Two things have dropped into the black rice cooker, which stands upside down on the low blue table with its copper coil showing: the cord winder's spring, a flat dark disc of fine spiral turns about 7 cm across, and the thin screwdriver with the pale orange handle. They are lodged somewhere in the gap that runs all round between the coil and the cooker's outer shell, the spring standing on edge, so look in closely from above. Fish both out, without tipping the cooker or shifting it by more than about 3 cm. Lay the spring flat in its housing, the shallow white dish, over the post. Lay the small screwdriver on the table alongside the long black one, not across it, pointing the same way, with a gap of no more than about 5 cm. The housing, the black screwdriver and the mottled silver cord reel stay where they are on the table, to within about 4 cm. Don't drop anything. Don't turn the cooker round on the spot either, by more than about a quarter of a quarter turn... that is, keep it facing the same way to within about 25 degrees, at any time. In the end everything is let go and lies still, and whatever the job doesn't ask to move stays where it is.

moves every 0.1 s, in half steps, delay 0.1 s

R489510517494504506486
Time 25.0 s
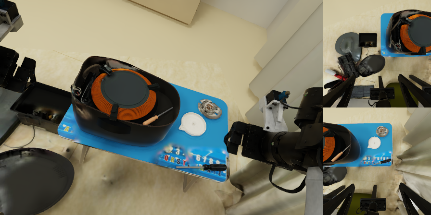C551 R579598311508588547599500484095 L446598332508588547598501482095

R478518531490510513486
R460534556481518520479
R443542570475524526486
R429550579472534529479
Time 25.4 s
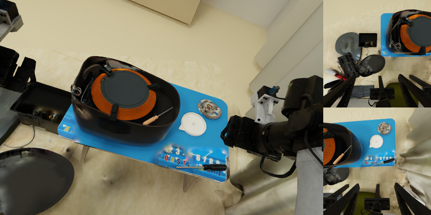C551 R575602317503591541598505481071 L446598332508588547598501482095

R423556579469540529485
R421560576468546527478
R419560575468548527486
R416562572468550525479
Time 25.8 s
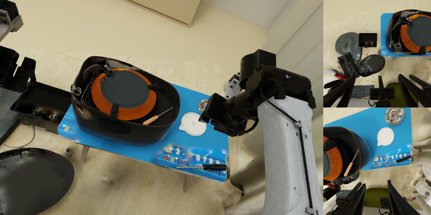C551 R563613333495596526593514466044 L446598332508588547598501482095

R413562572468550525486
R413562564472548523484
R415562557472546523491
R430552538475540520495
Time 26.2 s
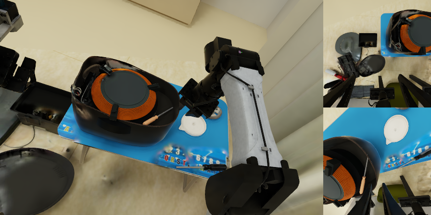C551 R550624347489598515582517445021 L446598332508588547598501482095

R441540529479534516500
R462522508485524510500
R477508495487514507500
R486500486490508504500
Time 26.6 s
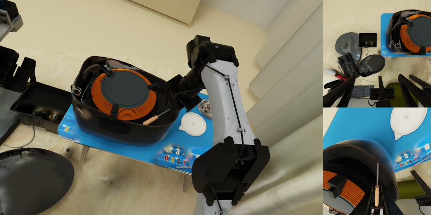C551 R543630354484598510571519432019 L446598332508588547598501482095

R490500487493504504500
R491506486492502503500
R491506486493500502500
R493506487493500502500
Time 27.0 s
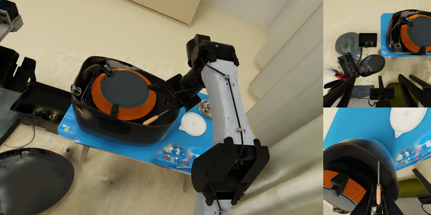C551 R542630353483598510569519430019 L446598332508588547598501482095

R494506489
R496506493
R499506496
R500506497
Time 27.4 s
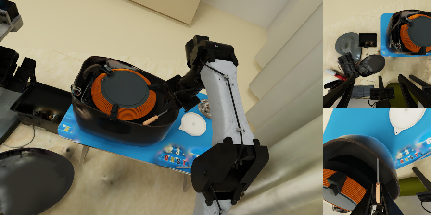C551 R541630352482598508569518430019 L446598332508588547598501482095

R500504500
hold
hold
hold
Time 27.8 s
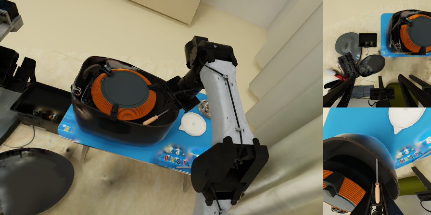C551 R541631352482598507569517430019 L446598332508588547598501482095

R499518504499500499500
R497534503
R494546503
R494544509500502500500
R495520517508502500500
R497510517510502501500
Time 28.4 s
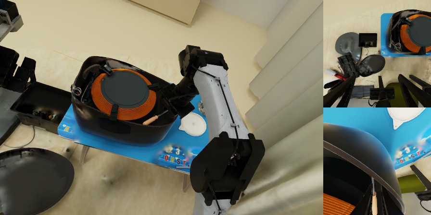C551 R540639350483598501569513429019 L446598332508588547598501482095

R500504511508500500500
R504494510507502498500
R507488507507502498495
R509488506506502497495
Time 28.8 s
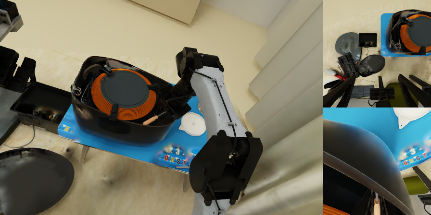C551 R539641352481598502569515429017 L446598332508588547598501482095

R509488506506502497492
R510488504506502497493
R507488504506502497494
R507488504504502499495
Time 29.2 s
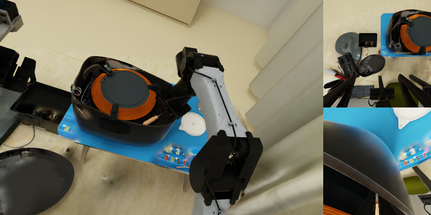C551 R539641352481598502569515429006 L446598332508588547598501482095

R509488503
R509488503
R507488501
R504488501504500499505
R503480500
R503474497506500497500
R501460493510500493500
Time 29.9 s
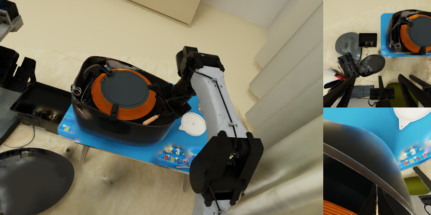C551 R539641352481598504569516430004 L446598332508588547598501482095

R500448492514500488500
R501438484519500480500
R503436483524502476500
R504446482525502471500
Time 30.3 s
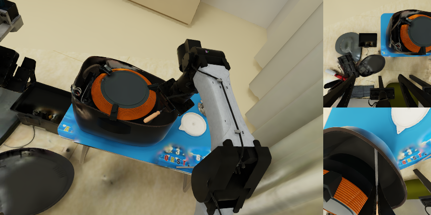C551 R539633351485598511570518431004 L446598332508588547598501482095

R503456491528502468500
R500480503521500478500
R497498511511500489500
R497510514504500496500
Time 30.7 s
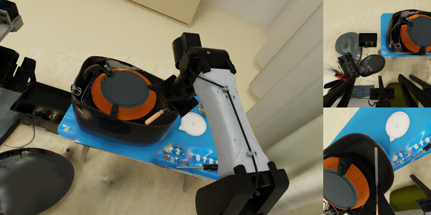C551 R539623347500597524572517433004 L446598332508588547598501482095

R496516513
R493516510
R490516510
R490518507
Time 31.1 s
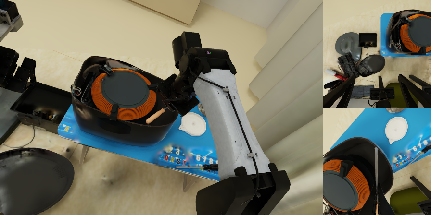C551 R540622348503596527572517432004 L446598332508588547598501482095

R492518506
R492516503
R493514502
R494510500
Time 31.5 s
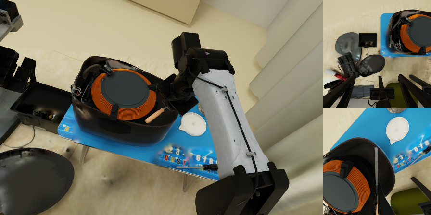C551 R540622349503596528572517432004 L446598332508588547598501482095

R496506499
R496502499
hold
hold
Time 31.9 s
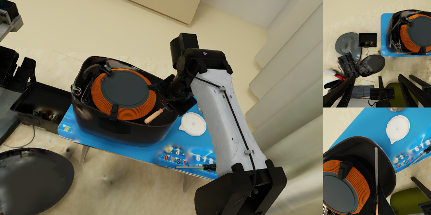C551 R539624349503596527572517432004 L446598332508588547598501482095

hold
hold
hold
R517496494499484499500
R532494490497468497500
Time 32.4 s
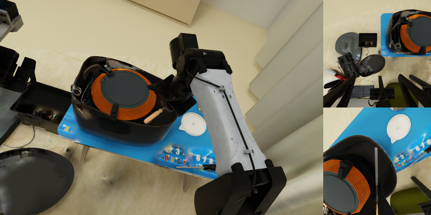C551 R539624349502596526572517433004 L446598332508588547598501482095

R562492479496442496500
R584488470496422496500
R596486459500402497500
R594480449504386501500
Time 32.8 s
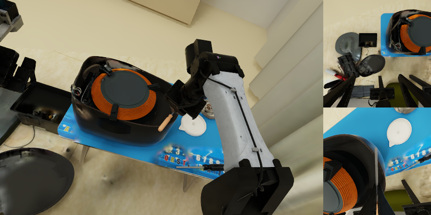C551 R549627348497598521586513451004 L446598332508588547598501482095

R585490443507374504500
R580502444510370507500
R571524441511368511500
R567536440513370515500
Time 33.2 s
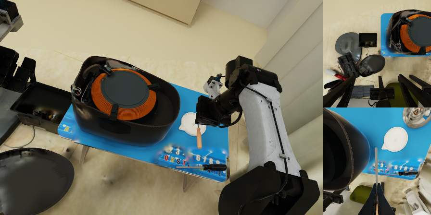C551 R566629341486598517599515500004 L446598332508588547598501482095

R561550442516372518500
R559562445516372521500
R547574448513368521500
R537576453513366518500
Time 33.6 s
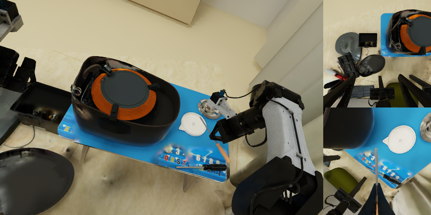C551 R579636335474596511586518548004 L446598332508588547598501482095

R511574469507360513500
R491566486506358506500
R480562500500370497500
R472564503494386492500
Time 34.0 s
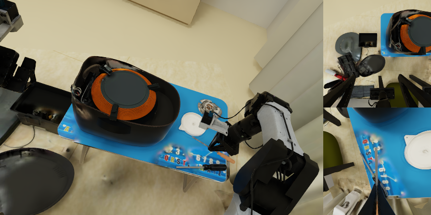C551 R584653332468595492532518593004 L446598332508588547598501482095

R479556493491418492500
R493552487493446493500
R505528486496472496500
R508514483494486497500
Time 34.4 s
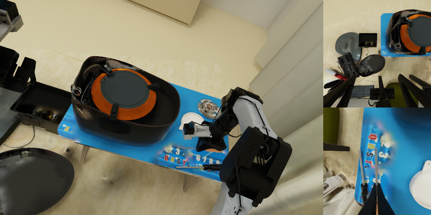C551 R579663334478596481493518598004 L446598332508588547598501482095

R508504483492494500500
R504502479490496502500
R504500479490498502500
R503496480492498503500
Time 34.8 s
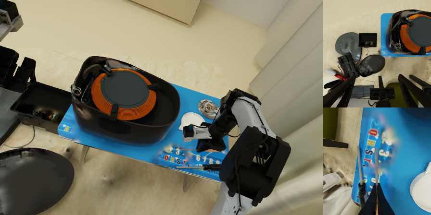C551 R580665334480596480489518598004 L446598332508588547598501482095

R503496480492498503500
R498496482492500503500
R498496484493500502500
R498496490
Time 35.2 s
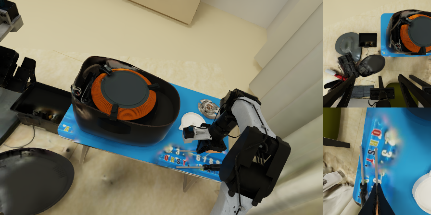C551 R580664333480595478488520597004 L446598332508588547598501482095

R499498496
hold
hold
hold
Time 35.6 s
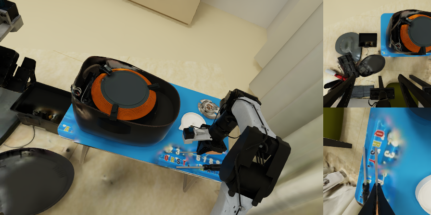C551 R579664332480595476488522597004 L446598332508588547598501482095

hold
R504512499
R506526494501504499500
R506536494
R506540497503504500500
R506532508507504498500
R504528510507504498500
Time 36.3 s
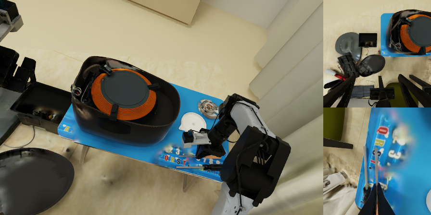C551 R580668329479594474489524597004 L446598332508588547598501482095

R502522510506502497500
R502516510
R502512510
R503510506
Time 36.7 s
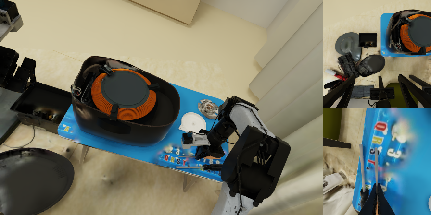C551 R580670330479595476489522597004 L446598332508588547598501482095

R501510504
R501508504
R501506504
R501502504
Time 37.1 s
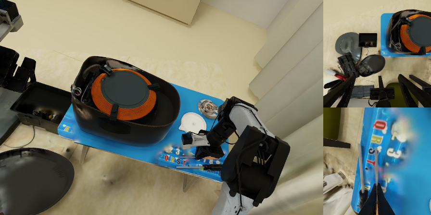C551 R580671330479595476489522597004 L446598332508588547598501482095

hold
hold
hold
hold
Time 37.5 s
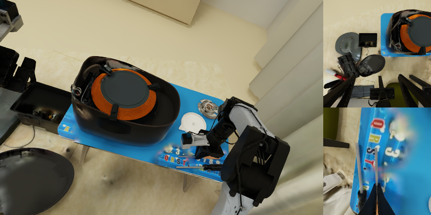C551 R580671330480595477490521597004 L446598332508588547598501482095

R500498500499500501516
R500498500499500501516
R500498500499500501511
hold
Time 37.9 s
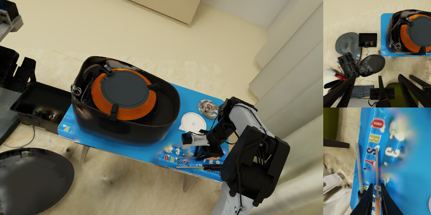C551 R580671330480595477490521597018 L446598332508588547598501482095

hold
hold
R499488501 L512506520497508503485
R497478503 L523510539496516504485
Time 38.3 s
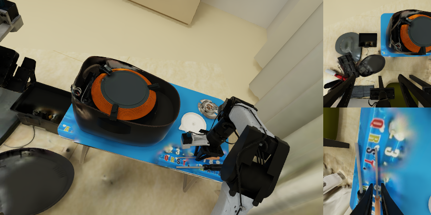C551 R581671331480595477490521597019 L446598332508588547598501481092

R497464506 L544520570492530509476
R496454507 L559522591492540511484
R499436504503504500500 L571526605495546514477
R499422499506506500500 L575532609496550516484
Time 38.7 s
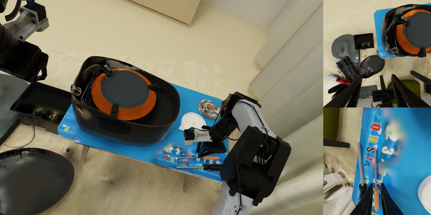C551 R581666333480596478490520597019 L454603343512591539594501467062

R504402484510512498500 L577534610500550517476
R511376480518518498500 L578536612503552517484
R514368477525522497500 L574538602504550515477
R515374476527524495500 L568542594506546514484
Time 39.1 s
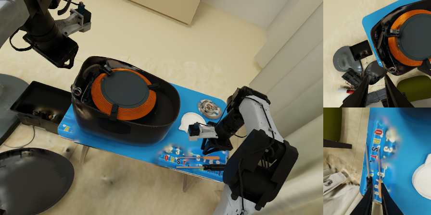C551 R583656331480596482495518598019 L467610361515593533583506444032

R503418483518516498500 L549544567506534511490
R493458487509510503500 L536544549504526510500
R486488495503504506500 L519526527503516506500
R486494497 L510512518504510504500
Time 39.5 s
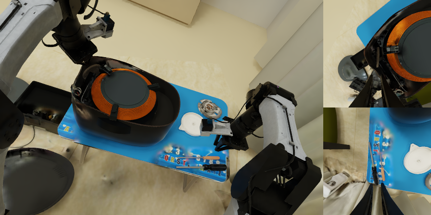C551 R586643329482598492504509600019 L475618371516594531572510431019

R489494497 L504502513504506501500
R489494497 L503496508
R492492500 L503496506
R494488503 L503496506
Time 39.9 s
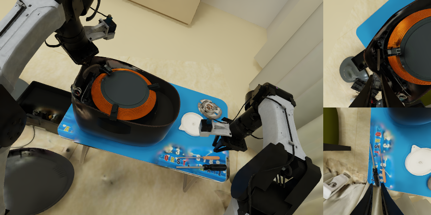C551 R585644328480598491505510599019 L476619372516594531570512429019

R499486504507500498500 L503498506
R499488504 L501498504
R500494503
R501500504
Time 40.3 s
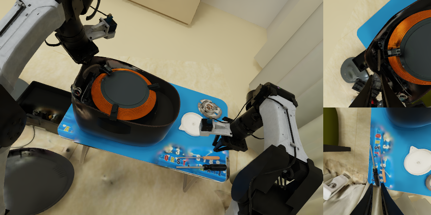C551 R584642328480598493505508600019 L476618373516593532569513429019

R501504504
R501504504
R501504504
R500504503
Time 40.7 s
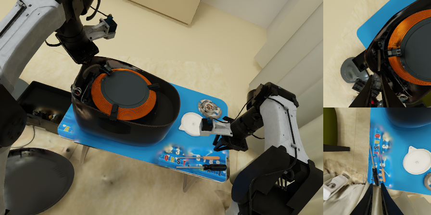C551 R584642328480598494505507600019 L476619373516593532569512429019

hold
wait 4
L507504501497500503500
L510510504496500504500
L514524505492500506500
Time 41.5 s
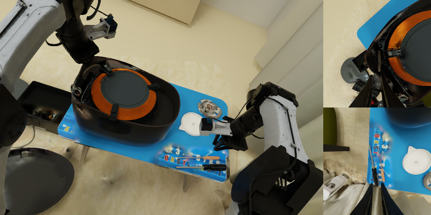C551 R584642329480598494505507600019 L476618374516593532569513429019

L513538501489500506500
L507542501489498506500
L503540500492498506500
L500532500494496503500
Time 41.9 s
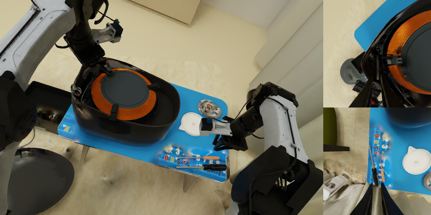C551 R584642329480598494505507600019 L479623376515594530567512427019

L500530500496496501500
L499522499
L499514499
L497508497499496501495
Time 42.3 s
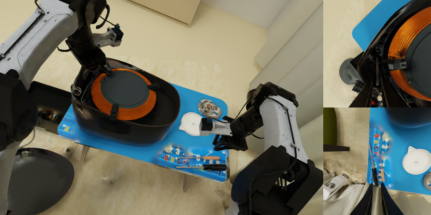C551 R584642329480598494505507600019 L480626376514595528567512426019

L497506494499496501495
L496506493496496501491
L497506492496496501493
L497502492497496500494
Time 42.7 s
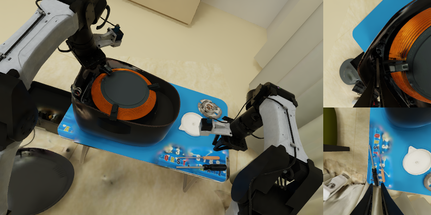C551 R584643329480598494505507600019 L480627377514595528567512427009

L497502492497498500495
L498502493497498500495
L497502494
L497502494
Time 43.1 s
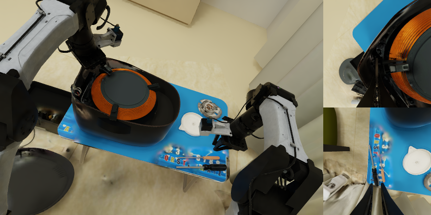C551 R584643329480598494505507600019 L480627377514595528568512428005

L498492493499500501505
L500482492
L500460489503502497500
L503438491508502491500
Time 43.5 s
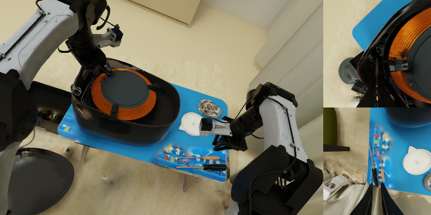C551 R584643329480598494505507600019 L480627376514595528568512428005

L506420494514502486500
L507402496519504480500
L510394493522504477500
L511388489524506476500
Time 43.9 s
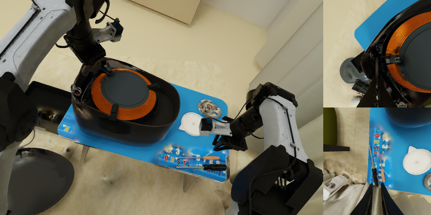C551 R584643329480598494505507600019 L479621375515594529568512428005

L510410490519506480500
L511434494515506484500
L507456498510504490500
L506466503508504491500
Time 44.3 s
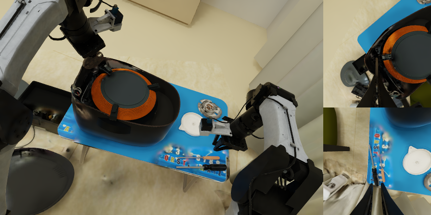C551 R584643329480598494505507600019 L480611373522591535568511428005

L504468504510504493500
L504478507507504493500
L502482507506502494500
L502482507507502496500
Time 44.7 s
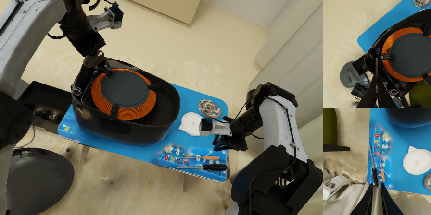C551 R584643329480598494505507600019 L481609373524590536568511428005

L501492504
hold
hold
hold
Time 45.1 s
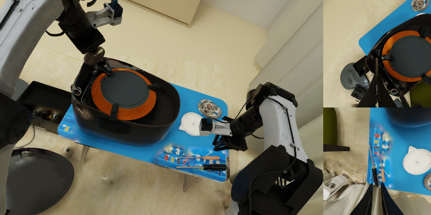C551 R584643329480598494505507600019 L481607373526589538568511428005

hold
hold
hold
L500496500
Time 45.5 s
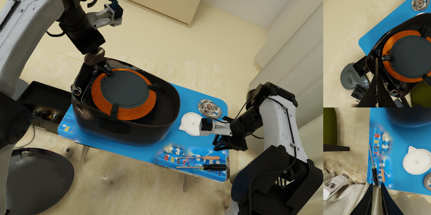C551 R584643329480598494505507600019 L481608374526589538568511427005

L499496499
R489492503499516504505 L520484505508490497500
R478486509499534510505 L540474511517482497500
R458474515496560518513 L574456516528466488500
R442464519493578527510 L604442520538454481500
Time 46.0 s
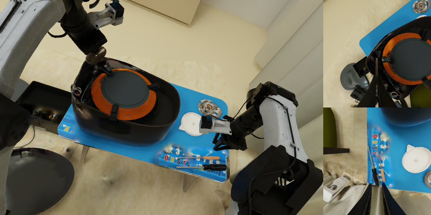C551 R584642330479598495513508599025 L484607374525588541570513430005

R431450522492590534514 L622442518543444470500
R427442524488598538510 L626444522547434460500
R425432525485600541515 L623462514543430450500
R427422527484600543510 L623470508543428441500
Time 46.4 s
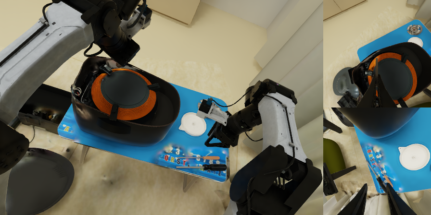C551 R576639333466594500550517585044 L505603371525577558583514446005

R425414528481600546514 L614484491540428433500
R427410527480598547509 L609488477540430424500
R428406528474596550514 L590492459538432417500
R431404528473592551510 L578492448537436410500
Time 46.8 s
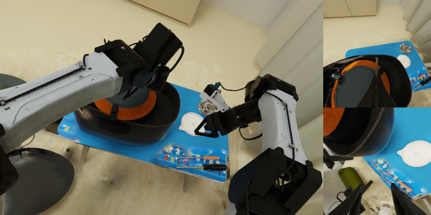C551 R568632337454589508576534556059 L523608365525565572594501466005

R433400529468590553515 L556496440532442409500
R434400528466586553510 L543504438527446412500
R434398528464582554510 L522492452524454420500
R434398528463578556505 L508480463521460429500
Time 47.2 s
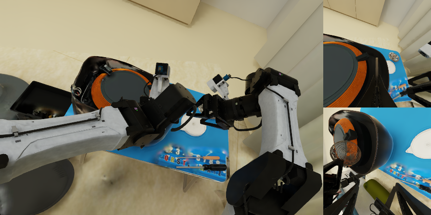C551 R559622343441579517580559506079 L536617349528547584594468487005

R434412525467568551500 L497464486518468447500
R437424528474556544500 L493458502514476463500
R445446525485538533500 L492462511510482476500
R455466521493526524500 L490474510508486486500
